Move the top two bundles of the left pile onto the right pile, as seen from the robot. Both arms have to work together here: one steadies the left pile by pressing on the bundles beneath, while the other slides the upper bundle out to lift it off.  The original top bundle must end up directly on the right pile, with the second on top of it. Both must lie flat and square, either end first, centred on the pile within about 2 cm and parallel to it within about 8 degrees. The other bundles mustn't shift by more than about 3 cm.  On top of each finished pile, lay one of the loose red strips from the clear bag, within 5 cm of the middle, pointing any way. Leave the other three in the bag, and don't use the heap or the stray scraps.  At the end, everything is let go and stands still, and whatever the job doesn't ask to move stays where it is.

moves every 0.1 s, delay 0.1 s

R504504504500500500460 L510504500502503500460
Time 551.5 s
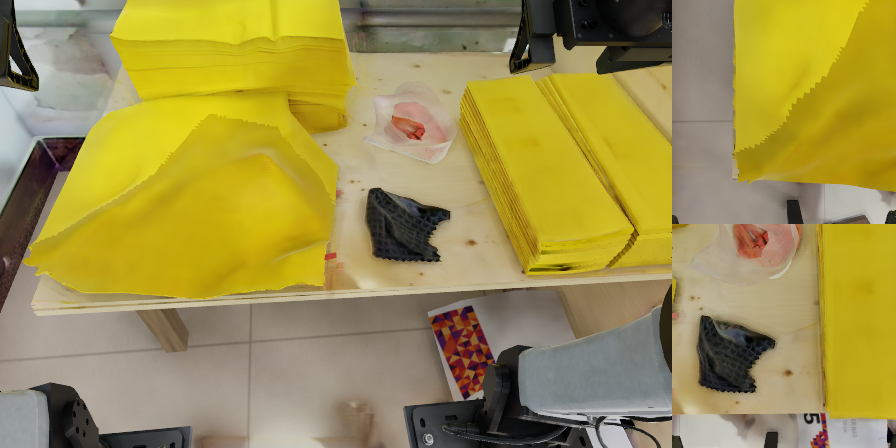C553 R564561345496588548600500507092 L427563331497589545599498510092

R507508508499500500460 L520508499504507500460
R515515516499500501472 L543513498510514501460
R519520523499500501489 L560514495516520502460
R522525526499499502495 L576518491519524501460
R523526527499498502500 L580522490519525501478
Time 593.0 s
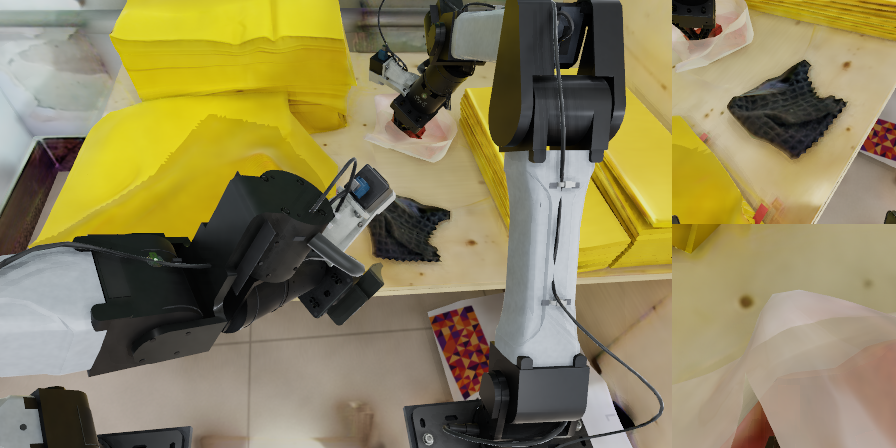C553 R541631408475590535565489575008 L514600318555551566566522428091

R541406502517512503500
R564427497511518504500
R583453491504524504500
R586465488501525504500
R580465486501524504500
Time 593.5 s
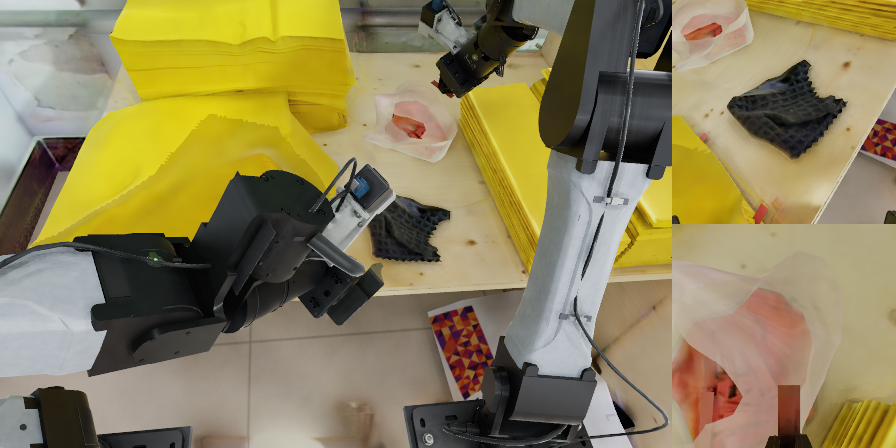C553 R561612407482586548579483560008 L514600318555551566566522428091

R577459485503523504500
R576453482505524503500
R576448480507525502500
R575444475508525502500
R574444471508525502500
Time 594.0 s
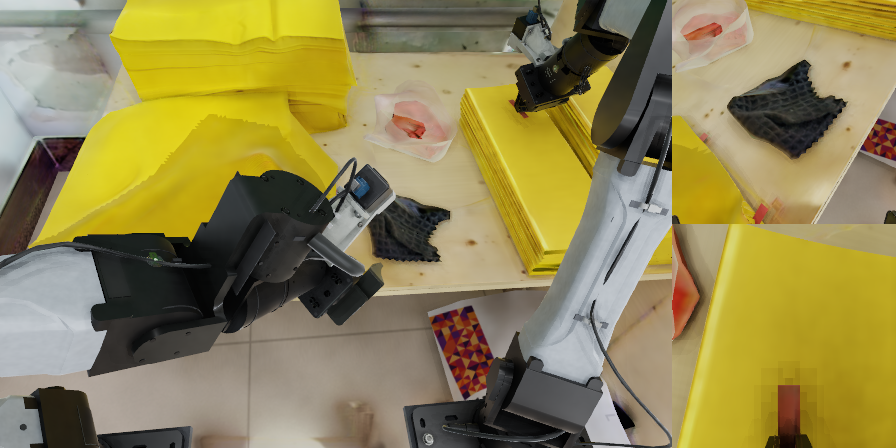C553 R592612397492589544595493531008 L514600318555551566566522428091

R573446468507525501500
R571448467507524501500
R559455474506520500500
R550463479505517499500
R531476489504511499500
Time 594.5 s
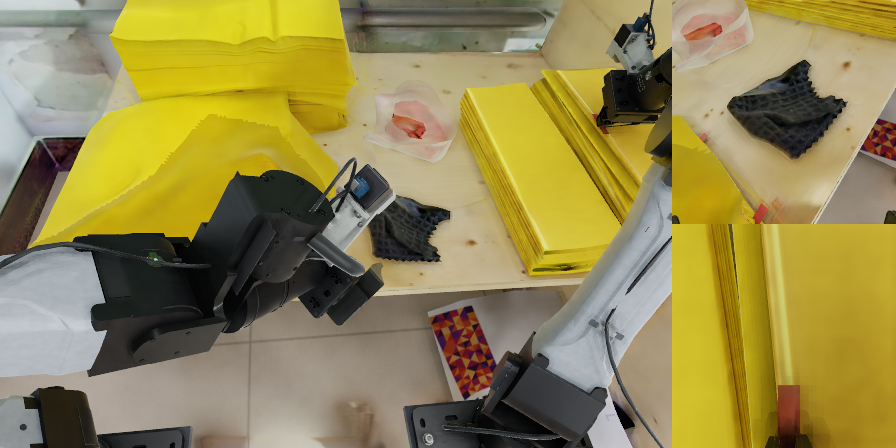C553 R619607383501591542600499499008 L514600318555551566566522428091

R515489498502505500500
R506492501
R504489501503501499500
R503483501504501498500
R503483501504501498500
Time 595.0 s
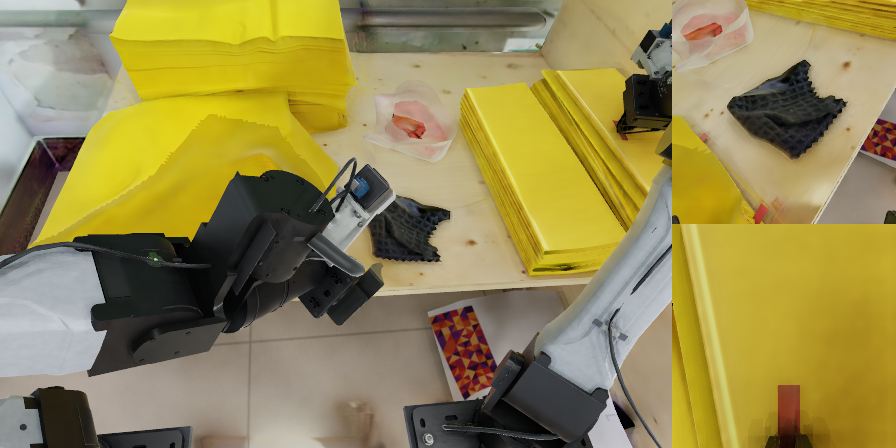C553 R624608381503591541600500492008 L514600318555551566566522428091

R503483501504500498500
R503483501504500498500
R503484501504500498500
R503484501504500498500
R502484501504500498500
R502485501503500498500
R502485501503500498500
R501488501503500499500
R500493500
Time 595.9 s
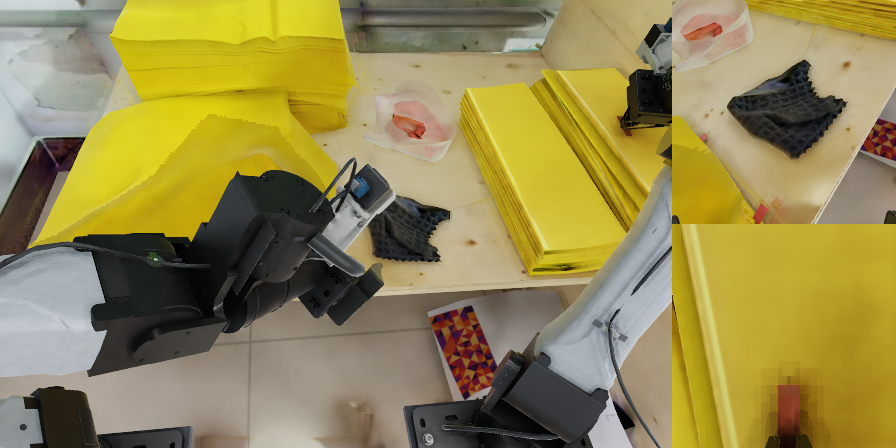C553 R625605381504590543600499492008 L514600318555551566566522428091

R500498500
hold
R499502501
R499502500
R499502500
R500502500
R500502500
R500502500
R500503500
R500502500
R500507500498500501500
R500512500497500501500
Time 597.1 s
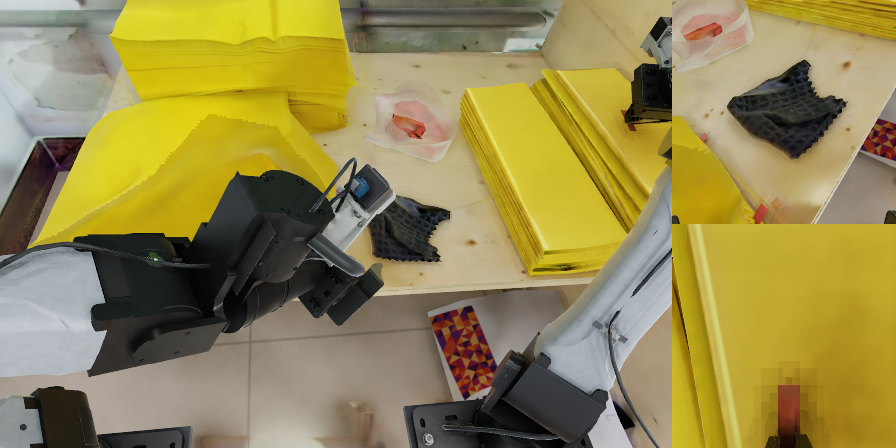C553 R625603381505590544600499492008 L514600318555551566566522428091

R500516499497500502500
R499519499496500502500
R499519499496500502500
R499520499496500502500
R500519499496500502522
R499519499496500502522
R499516499497500502512
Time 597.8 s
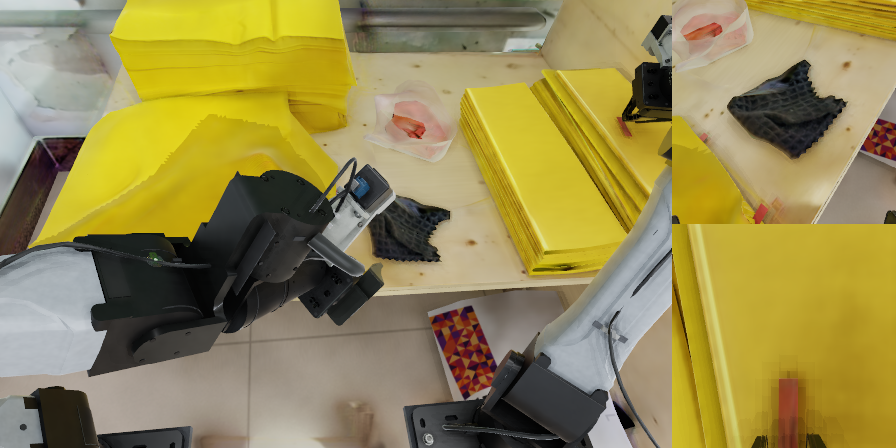C553 R625603381505589545600499492024 L514600318555551566566522428091

R499513499497500501500
R499502499499500500500
R499493498501500499500
R494479500504499497500
R490466500507498495500
R467470511508492494500
R446481520508486493500
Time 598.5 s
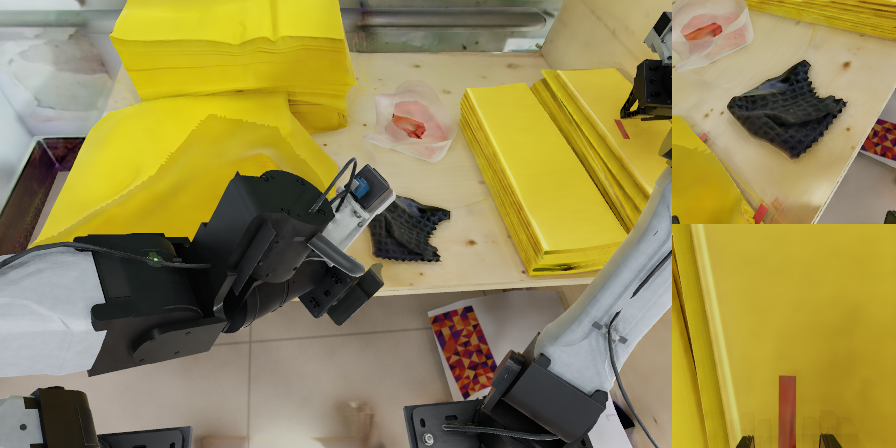C553 R625600382507588547600497492030 L514600318555551566566522428091

R426500527504481495500
R422513527501479496500
R427515523501480495500
R429513520502481494500
R427513514502481494500
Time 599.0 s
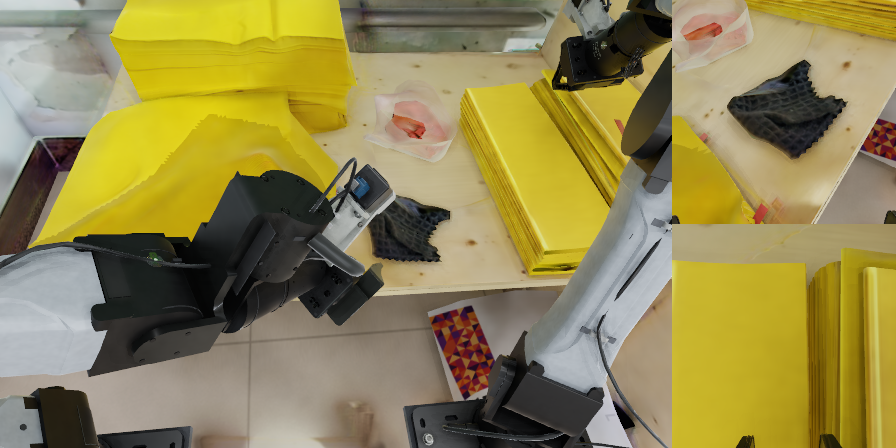C553 R598599397498583556598490517030 L514600318555551566566522428091

R426512510502481494500
R426510504503482494500
R426508501504482494500
R427508498504482495500
R428508497504483495500
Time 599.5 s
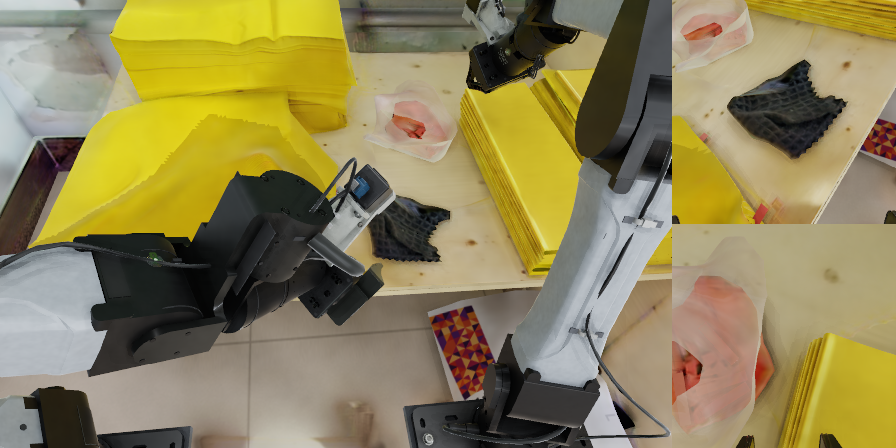C553 R566604404487580558589484543030 L514600318555551566566522428091

R445518496500487495500
R461529494496490495500
R482542494492495495500
R494557494489498496500
R500557493488499496500
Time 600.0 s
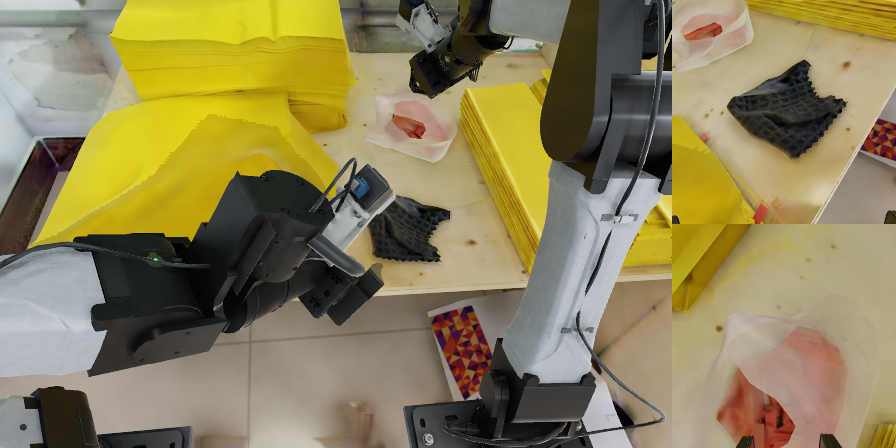C553 R545610405479580555580482557030 L514600318555551566566522428091

R501550492489499496500
R501535492492499497500
R500524493495500497500
R500517494496500498500
R501515494497500498500
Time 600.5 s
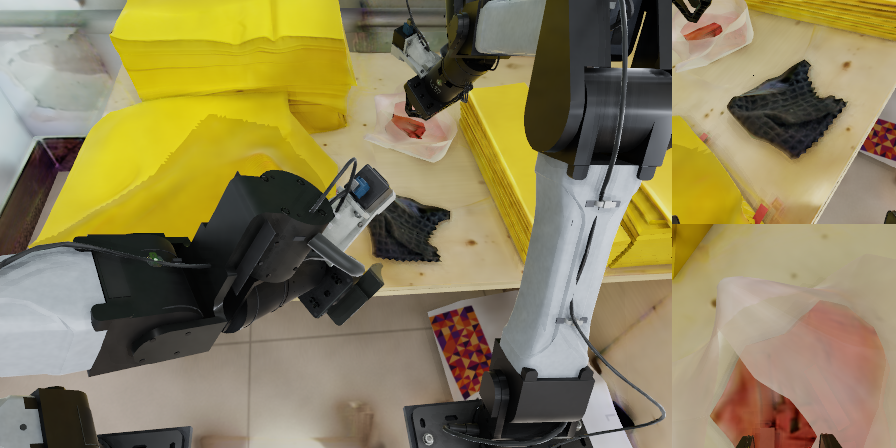C553 R546620405480585549580485559030 L514600318555551566566522428091

R501515494497500498500
R500516493497500498500
R501514494497500498500
R501511496497500498500
R500506498
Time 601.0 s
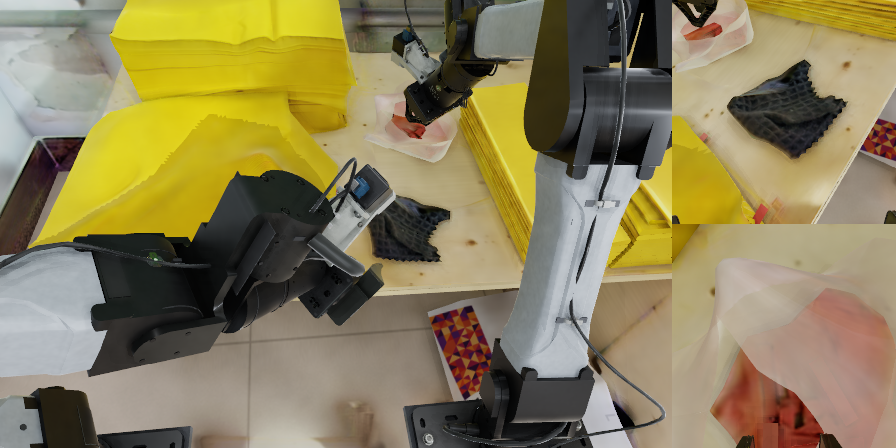C553 R546623404481586547580486558030 L514600318555551566566522428091

R500503499
hold
hold
hold
hold
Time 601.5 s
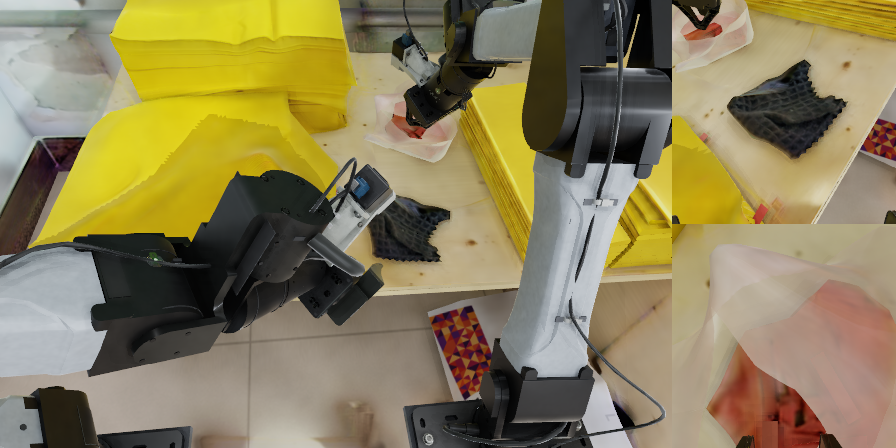C553 R547624403482587546580485559030 L514600318555551566566522428091

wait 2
R499498501
R499498501
R499498501
R499498501
R500506503499501500500
R501514504497503500500
R502521502495503500500
R501522500495503500500
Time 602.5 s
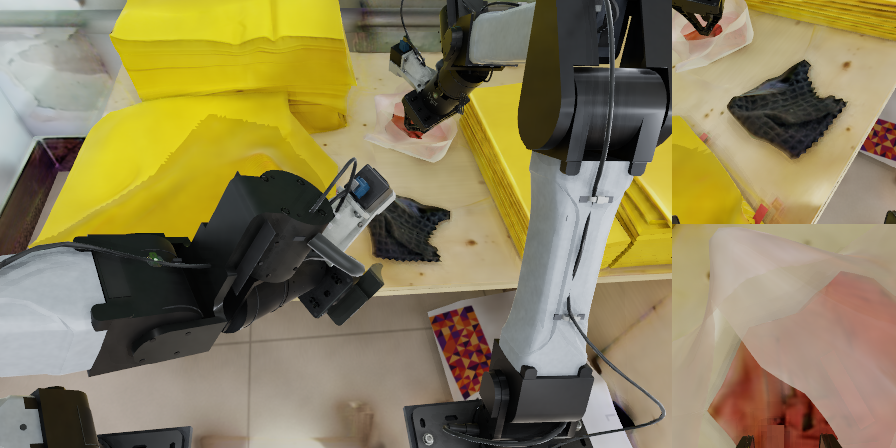C553 R546628403482588543580487559030 L514600318555551566566522428091

R501517500496503501500
R501513501497502501500
R501514500497502501500
R501517499496502500500
R501517498496502500500
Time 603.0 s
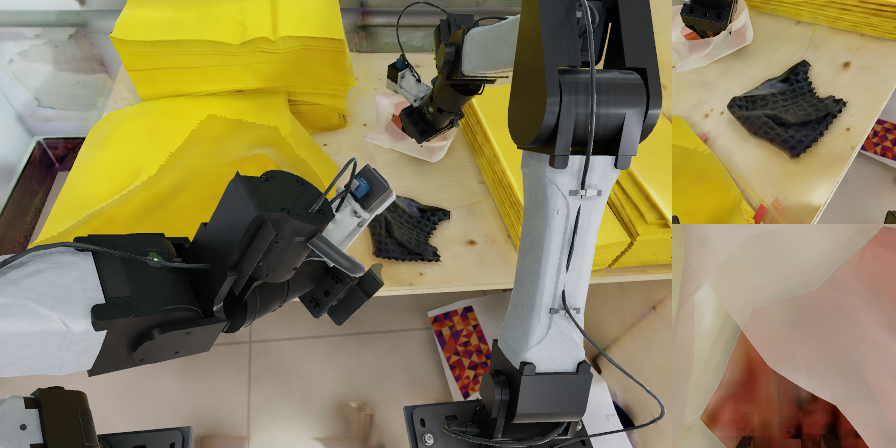C553 R547635402482591538580490559030 L514600318555551566566522428091

R501516497496502500500
R501516496496502500477
R501516496496502500477
R502516496496502500491
R504515496497503500500
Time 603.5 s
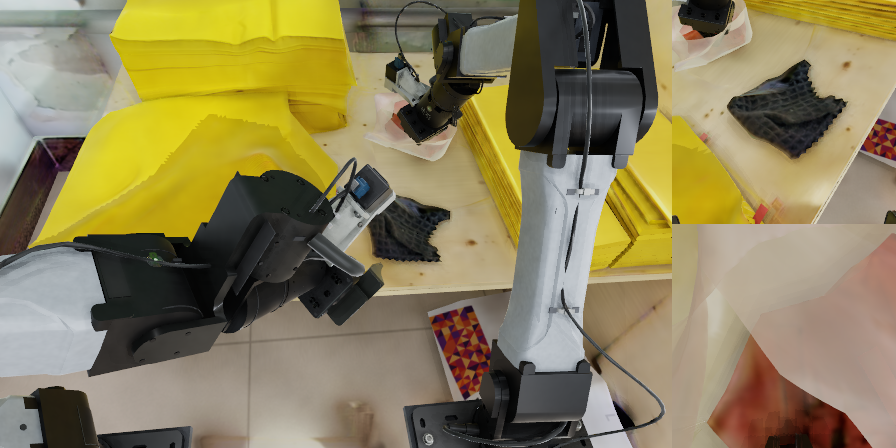C553 R546635402481590538580491560008 L514600318555551566566522428091

R503508497498502500500
R503503498499502500500
R503495500501502500500
R503489502503502500500
R503479503505502500500
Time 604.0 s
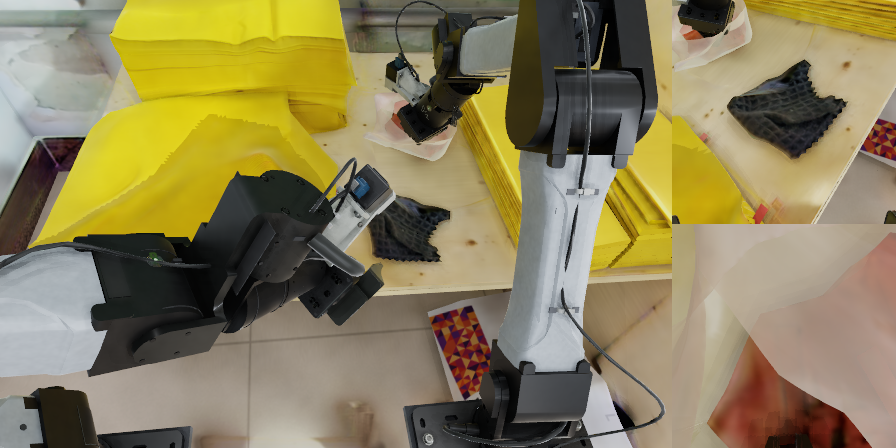C553 R546635403481590538580491559008 L514600318555551566566522428091

R502470505507501500500
R502450506511501501500
R502430507516501501500
R509408507520504502500
R514394506523507503500
R537412498517518505500
